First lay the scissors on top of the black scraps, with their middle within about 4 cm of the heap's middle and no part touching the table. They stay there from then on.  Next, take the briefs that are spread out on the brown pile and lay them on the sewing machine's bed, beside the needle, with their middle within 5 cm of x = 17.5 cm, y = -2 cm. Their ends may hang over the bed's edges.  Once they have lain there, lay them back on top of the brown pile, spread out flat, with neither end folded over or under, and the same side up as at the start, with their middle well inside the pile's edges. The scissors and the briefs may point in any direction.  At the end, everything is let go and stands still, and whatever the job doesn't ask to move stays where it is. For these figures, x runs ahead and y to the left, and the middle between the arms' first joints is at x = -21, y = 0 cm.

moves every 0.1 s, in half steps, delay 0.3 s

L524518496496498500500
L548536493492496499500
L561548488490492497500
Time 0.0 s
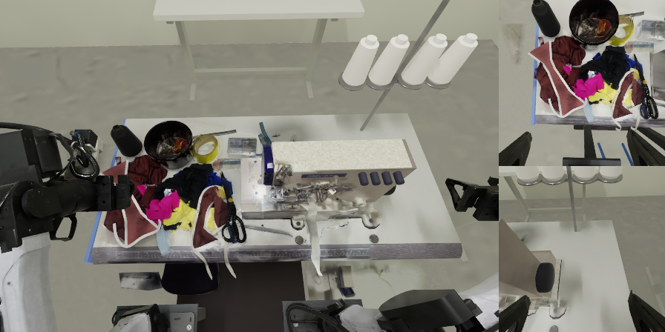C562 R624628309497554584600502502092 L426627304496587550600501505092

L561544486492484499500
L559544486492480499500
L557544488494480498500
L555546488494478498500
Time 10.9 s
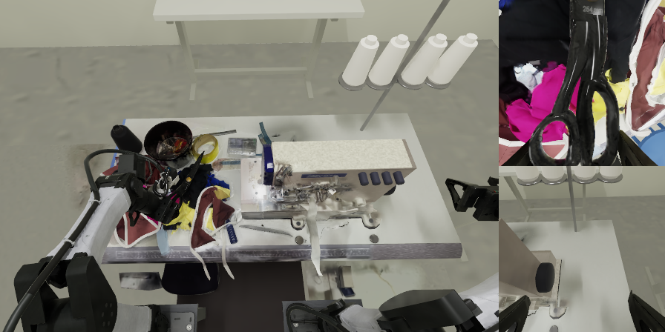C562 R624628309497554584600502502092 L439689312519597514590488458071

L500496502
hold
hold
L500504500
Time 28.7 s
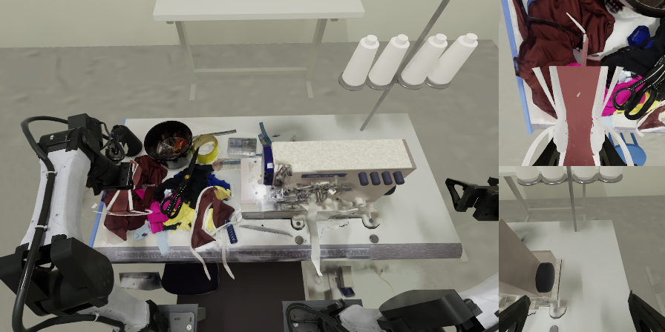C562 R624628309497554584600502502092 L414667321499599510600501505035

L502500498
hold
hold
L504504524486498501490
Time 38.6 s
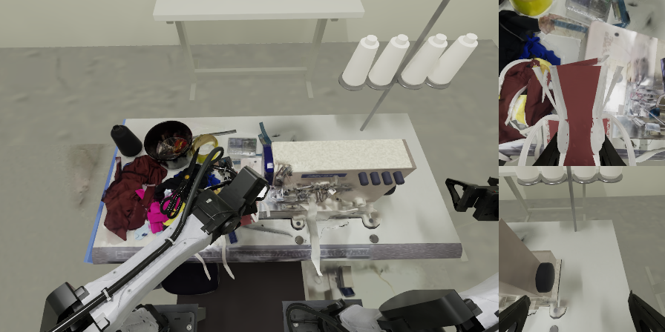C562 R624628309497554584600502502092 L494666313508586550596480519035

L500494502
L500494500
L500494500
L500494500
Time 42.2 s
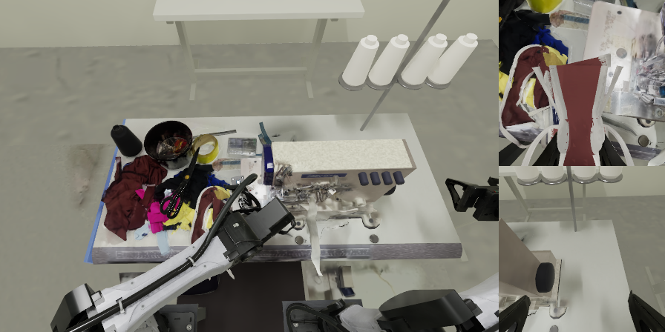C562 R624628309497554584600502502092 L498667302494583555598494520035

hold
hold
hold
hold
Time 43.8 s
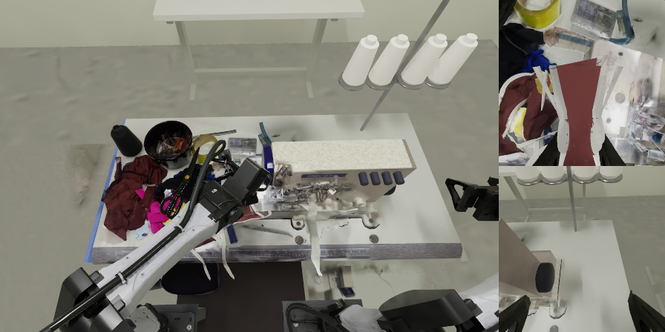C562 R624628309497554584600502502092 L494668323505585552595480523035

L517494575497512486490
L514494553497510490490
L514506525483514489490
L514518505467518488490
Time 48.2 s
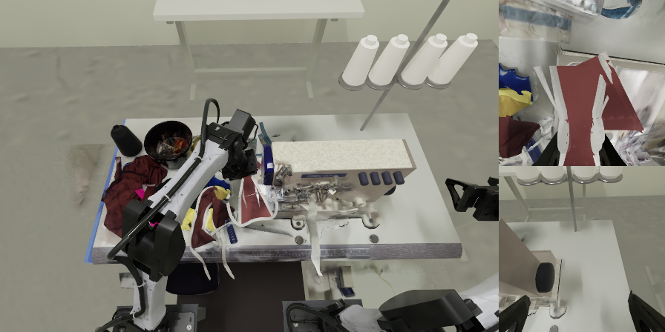C562 R624628309497554584600502502092 L500677337526595516594472517035

L478424505549482511490
L477418512551482511490
L473418512551480511490
L474436506535484510490
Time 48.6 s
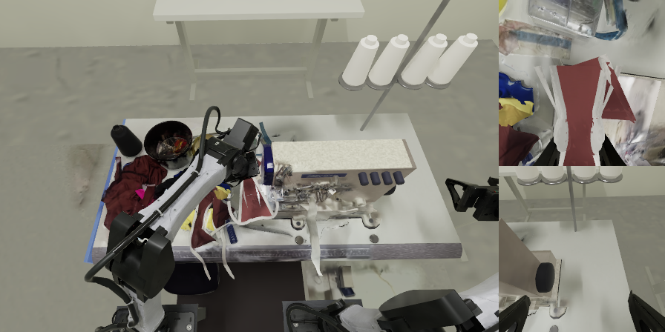C562 R624628309497554584600502502092 L500674338520591536595472516035

L478454497520488507490
L482464497512492503490
L488466495510494501490
L492464495510496499490
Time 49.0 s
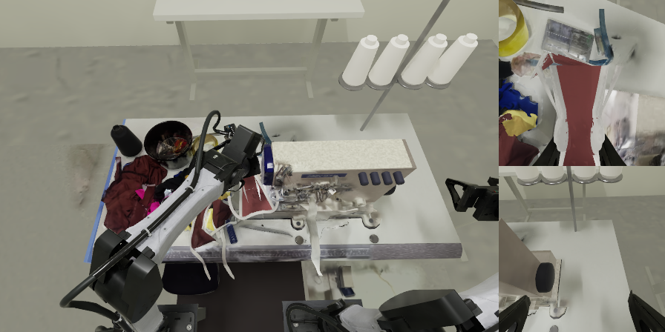C562 R624628309497554584600502502092 L498668340514584553595474517035

L492464495510496499490
L494468494508498497490
L498480496506498498490
L500494498
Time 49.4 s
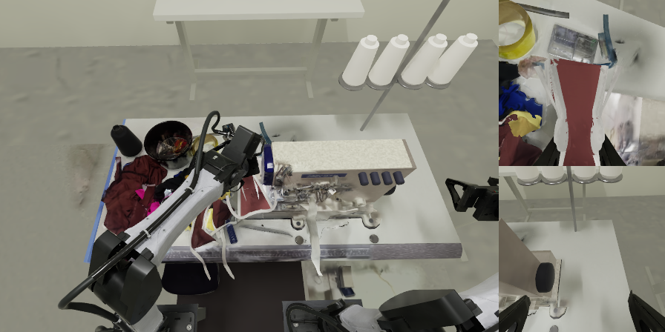C562 R624628309497554584600502502092 L497666340512583555595474518035

hold
L502504498
L502504498
hold
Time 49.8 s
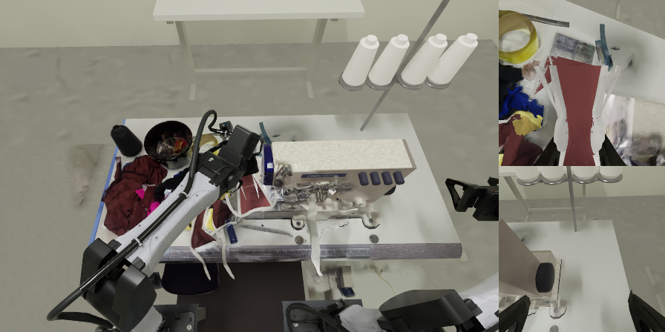C562 R624628309497554584600502502092 L496663340512581557594473519035

hold
hold
hold
hold
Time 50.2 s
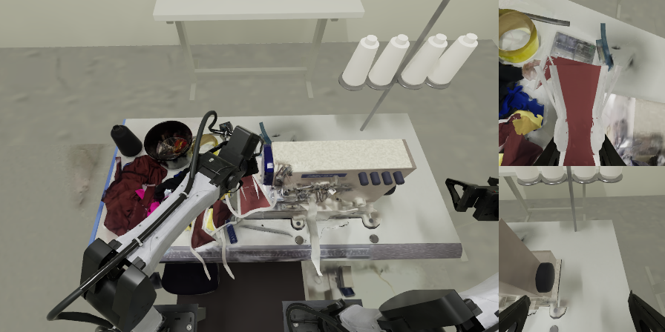C562 R624628309497554584600502502092 L496663340512581557595473519035

hold
hold
hold
hold
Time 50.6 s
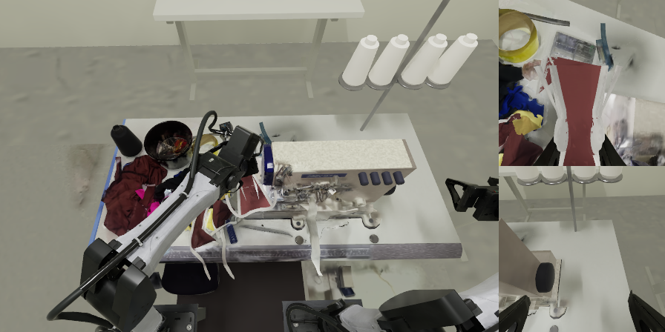C562 R624628309497554584600502502092 L496663340512581557595473519035

L503508512494502500490
L504516524490502501490
L507528522478506497490
L511544515468510494490
L509550509461512493490
L512546507461514491490
L514530507473512490490
L514524503475512490490
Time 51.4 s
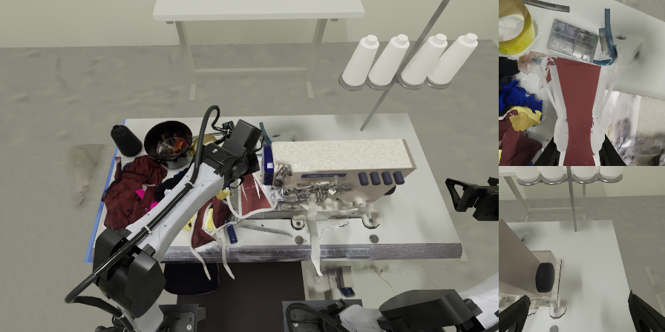C562 R624628309497554584600502502092 L497667340513588546595475520035

L510520497475512492490
L508522499475510492490
L506520504484508493490
L506520504484508493490
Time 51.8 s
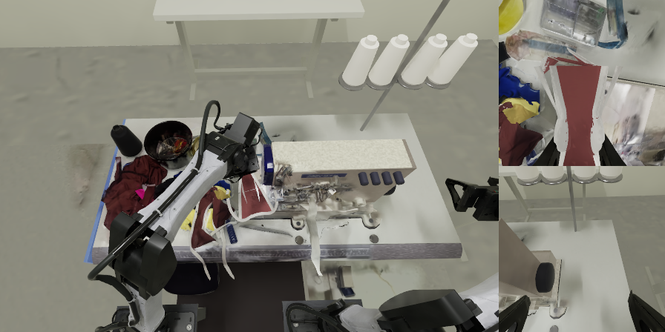C562 R624628309497554584600502502092 L499672339518594529595476520035

L504518502482508493490
L502522502480508493490
L502524502480508493490
L502520504486506495490
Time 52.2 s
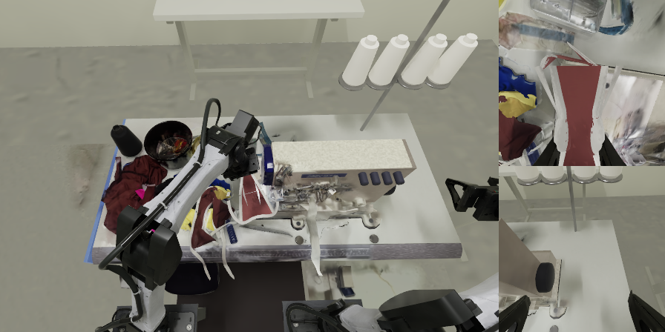C562 R624628309497554584600502502092 L500674337521596519595475519035

L502514506492506495490
L501508508496504496490
L499508508
L497508510
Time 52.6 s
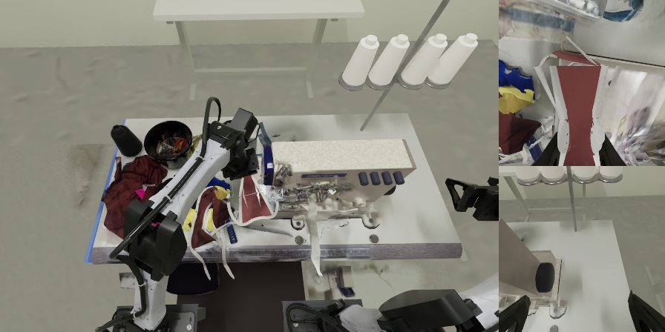C562 R624628309497554584600502502092 L500677336523597512595475519035

L497508510
L497508508
L498506504
hold
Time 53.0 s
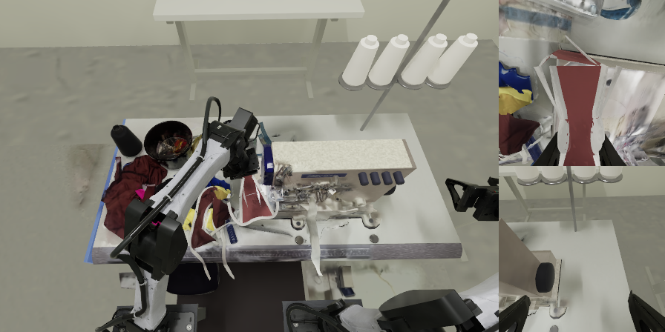C562 R624628309497554584600502502092 L500677337524596511595474519035

hold
hold
hold
hold
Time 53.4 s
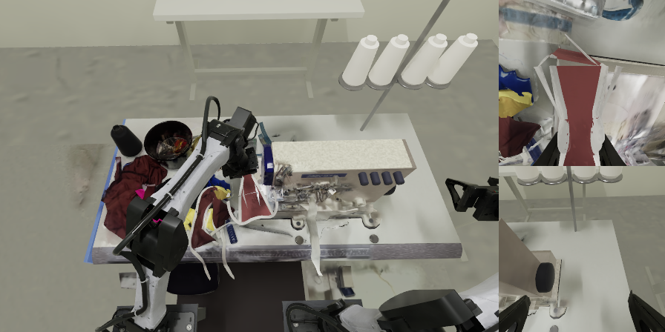C562 R624628309497554584600502502092 L500677337524596510595474518035

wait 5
L498500500500500500507
hold
hold
hold
hold
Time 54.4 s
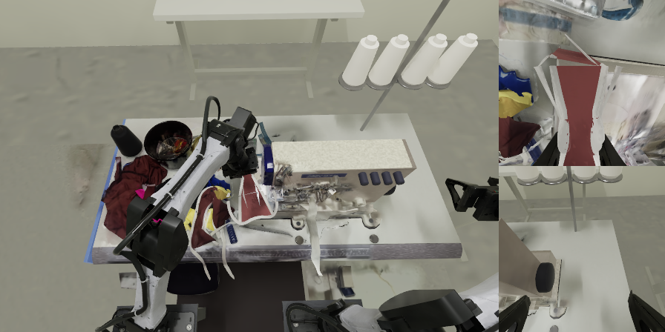C562 R624628309497554584600502502092 L500677337524596510595474518035

L500500500500500500514
L500500500500500500511
L498502498500500500506
hold
hold
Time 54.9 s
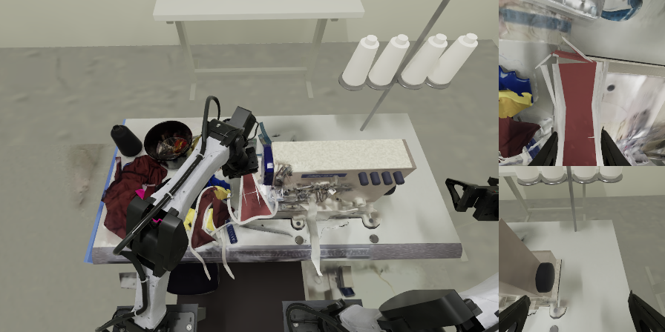C562 R624628309497554584600502502092 L500677337525596510595474518047

L500502498
L498498496500500502510
L496490494502498504510
L491470493509496507506
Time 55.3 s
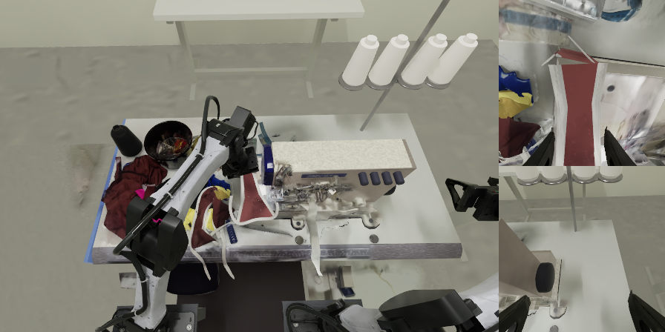C562 R624628309497554584600502502092 L500677337525596510595474518046

L485450489513494511500
L487452489513494509500
L491452493512494505500
L500462494510496501500
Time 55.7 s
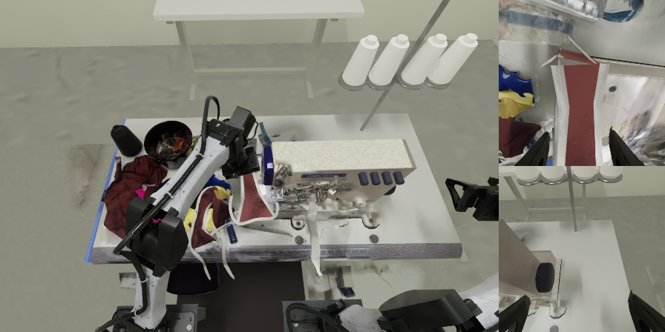C562 R624628309497554584600502502092 L499677337522597511595476519056

L503472492506496502500
L503474492506498500500
L503472492506498500500
L504474494
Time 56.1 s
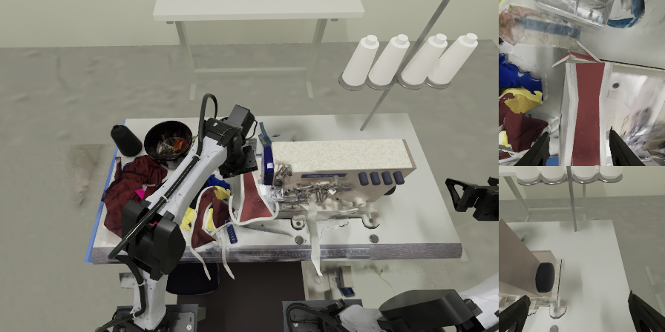C562 R624628309497554584600502502092 L497674337520597514596478519056

L502482498
L500492498
hold
hold
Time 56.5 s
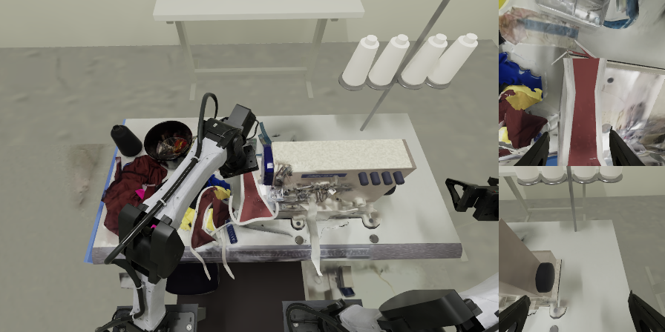C562 R624628309497554584600502502092 L498671336520597516595477519056

hold
L504504498496502498500
L508508495492504497500
L512510497490504495500
L516514503491504493506
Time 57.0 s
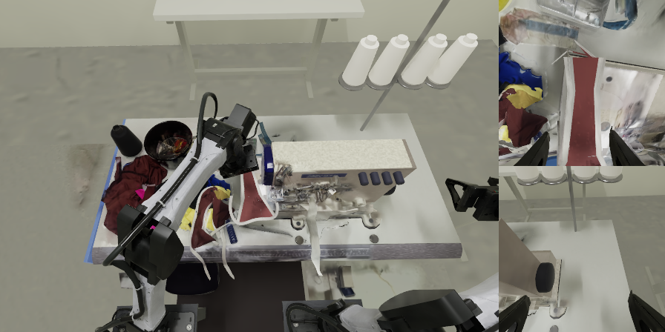C562 R624628309497554584600502502092 L497671336519597516595478520056

L520522505489506493506
L516528505489506493500
L514534507492504495500
L512536507494504494500
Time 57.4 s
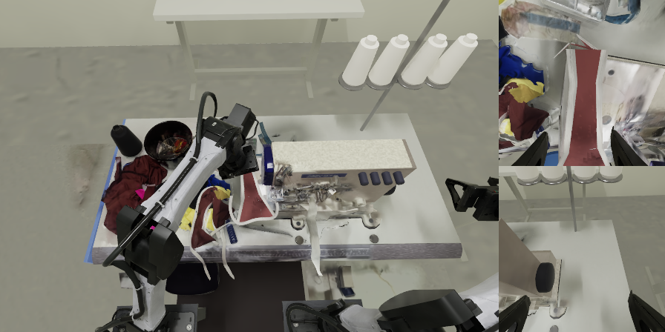C562 R624628309497554584600502502092 L497670334520597513595478520062

L511538507494504496500
L508546503492504499500
L506548504492504499500
L506548504492504499500
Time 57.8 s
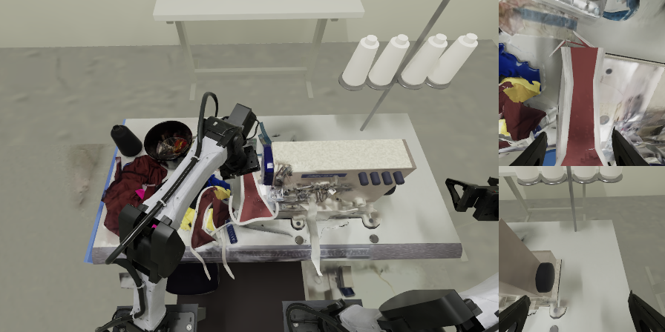C562 R624628309497554584600502502092 L498671334521597512595477520062

L506550504494504498500
L506550504494504498500
L506546502492504499500
L506540502494504498500
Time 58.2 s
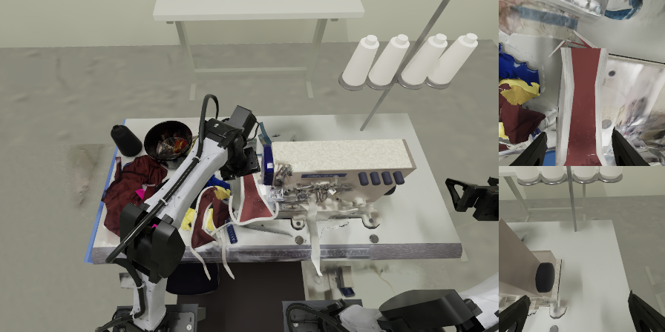C562 R624628309497554584600502502092 L499674335521597512595476520062

L506540504494504496500
L506542502494504498500
L506538502494504498500
L506538502494504498500
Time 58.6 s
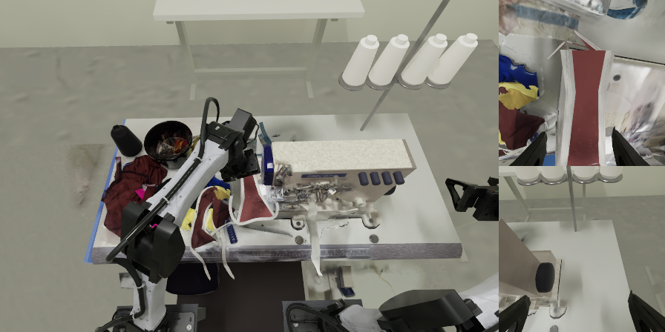C562 R624628309497554584600502502092 L498677335521597511595477520062

L506538502494504498500
L506538502494504498500
L506540502494504498500
L506540502494504498500
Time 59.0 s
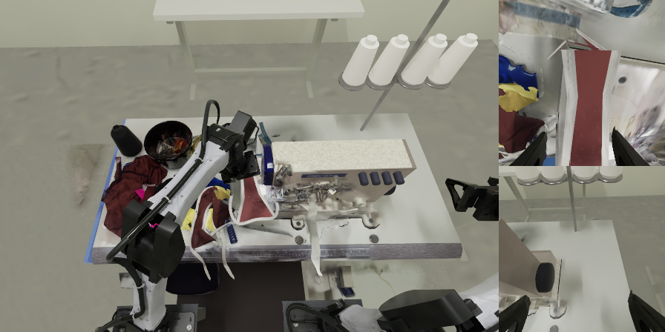C562 R624628309497554584600502502092 L498678335521597511595477520062

L506540502494504498500
L506540502494504498500
L504544500494504498500
L500500500500500500500
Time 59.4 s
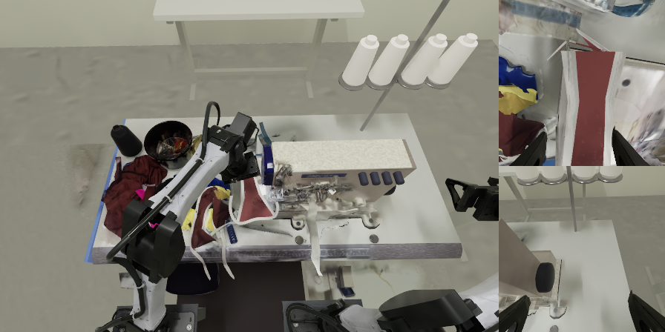C562 R624628309497554584600502502092 L499679335521597511595477520062

L500500500
hold
L504498504
hold
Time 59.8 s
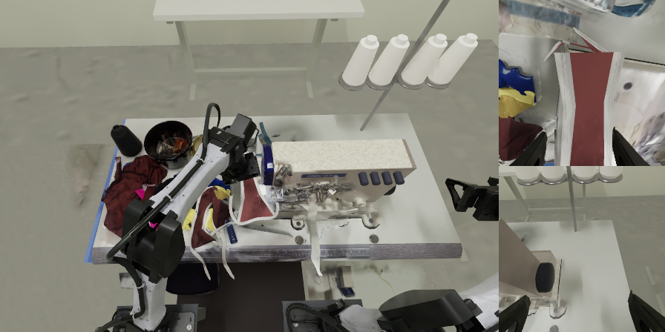C562 R624628309497554584600502502092 L499680335522597512595476520062

L504498506
L507502510
L509504511502502498480
L509508511502500498480
L507510508500500500490
L505512508
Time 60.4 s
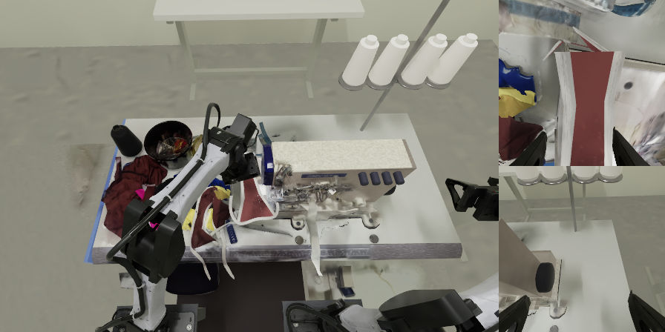C562 R624628309497554584600502502092 L499680335522597512595476520057

L505512508
L505512508
L505516508500500500478
L505516508500500500478
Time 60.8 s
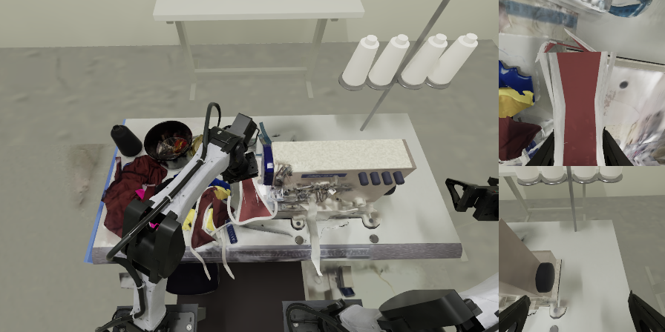C562 R624628309497554584600502502092 L499680335523597512595475519043

L508518505498502498487
L510520505498502498488
L512518505498502496489
L512518505498502498489
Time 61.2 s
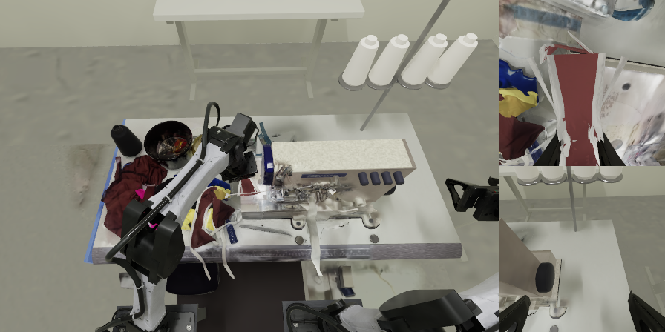C562 R624628309497554584600502502092 L498680336521597513595477520034

L512516503
L510516503
L510516503
L510516503
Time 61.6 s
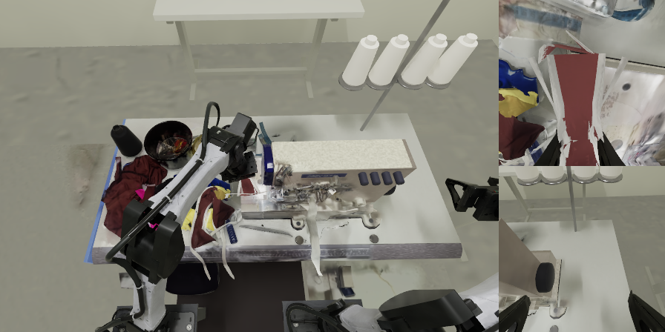C562 R624628309497554584600502502092 L498680336521597513595477520033

L510516503
L510516503
L510516503
L510514503
L510514503
L500500500500500500490
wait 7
L498482502508498501490
L494464504516496501490
L492448507522494503490
L490430507528494502490
L486414505532494504490
L484404501534494504490
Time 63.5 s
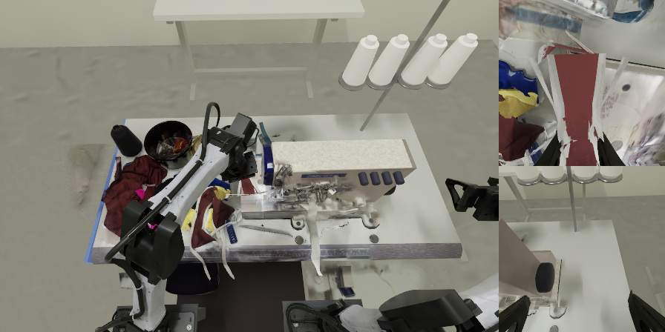C562 R624628309497554584600502502092 L498679336520597515595477520033

L476404498535492510490
L470410498533490512490
L468412498533488514490
L468412498535488516490
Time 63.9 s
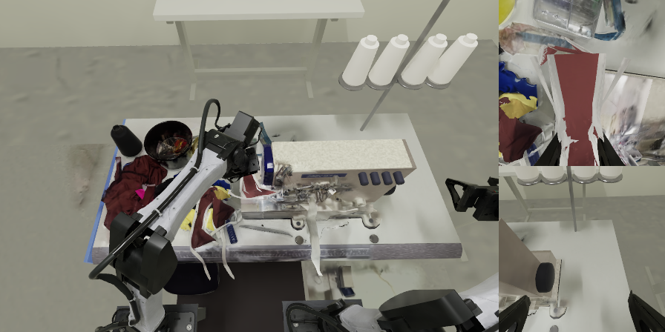C562 R624628309497554584600502502092 L499670337520593530595475517033

L470434498527490512490
L472456498517492509490
L472476498509492507490
L476482498506494506490
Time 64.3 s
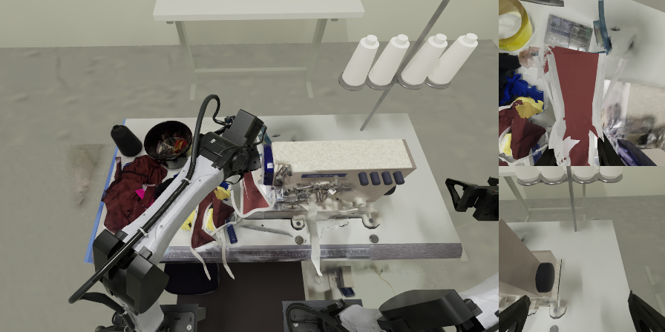C562 R624628309497554584600502502092 L498658337514588545596477516033

L478482495504494504490
L480484495504494504490
L482482495
L486486495
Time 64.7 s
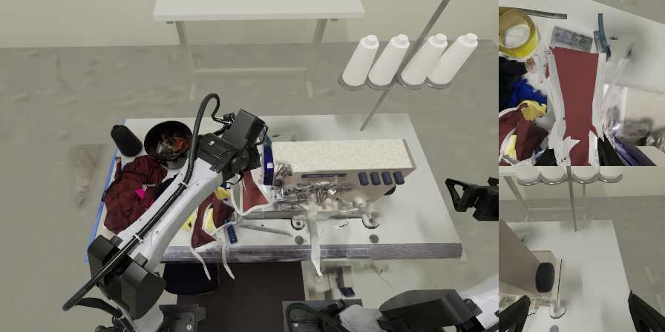C562 R624628309497554584600502502092 L497656338512587548596478516033

L490492497
L494500498
L498506498
L500504500
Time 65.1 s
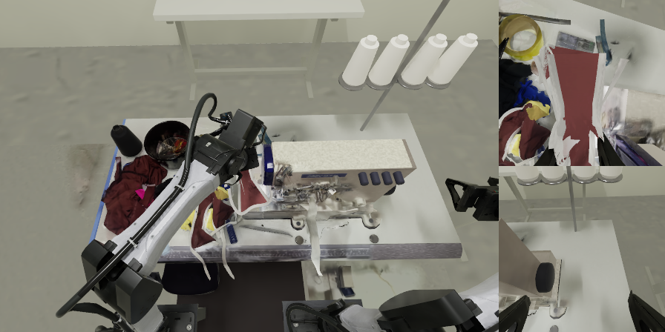C562 R624628309497554584600502502092 L495653337510586551596479517033

L500504500
hold
hold
L474498494498504502490
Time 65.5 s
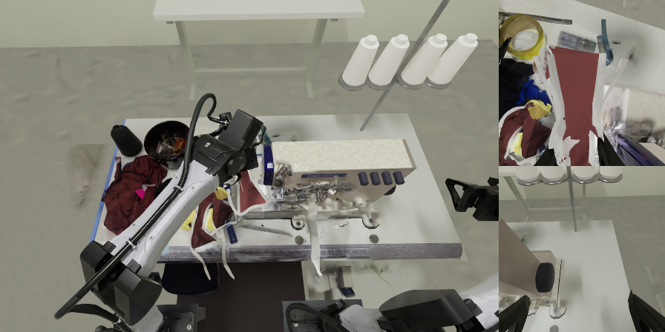C562 R624628309497554584600502502092 L495654337509586550596479518033

L443496486498506506490
L435490484498508506490
L429482485502512506490
L429484483500516506490
L435490484500516506490
L435494484500516504490
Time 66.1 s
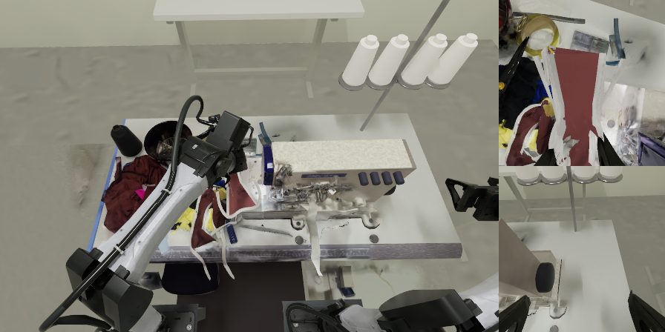C562 R624628309497554584600502502092 L486654335506587549597483519033

L431500481498516506490
L431500483498516504490
L429500485500516504490
L429502483500518504490
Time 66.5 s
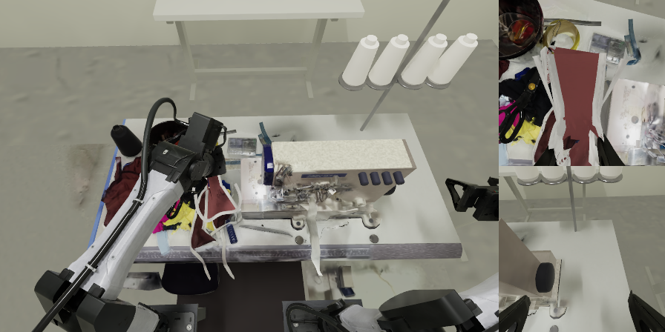C562 R624628309497554584600502502092 L471653331503587548598487517033

L429504485500518504490
L431502486500518504490
L431502486500518504490
L431504486502518504490
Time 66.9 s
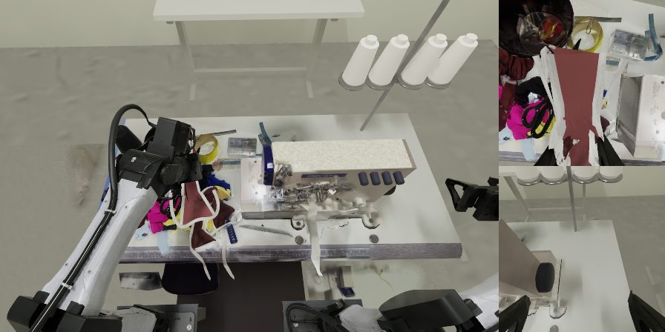C562 R624628309497554584600502502092 L459653328502588547598490515033

L429506485502518504490
L431506485502520504490
L433504486502520504490
L435508486502520502490
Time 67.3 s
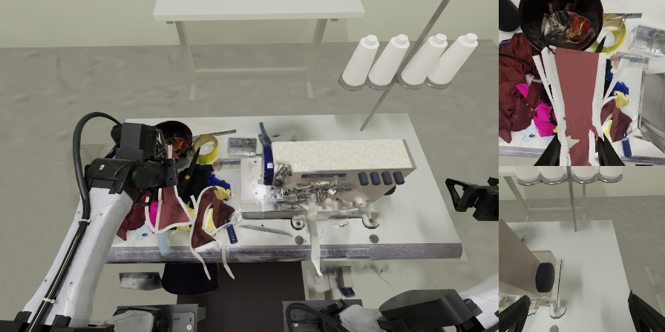C562 R624628309497554584600502502092 L444654325500589546599493514033

L433510486502520502490
L437512486502520502490
L439514486504520502490
L437516484504522502490
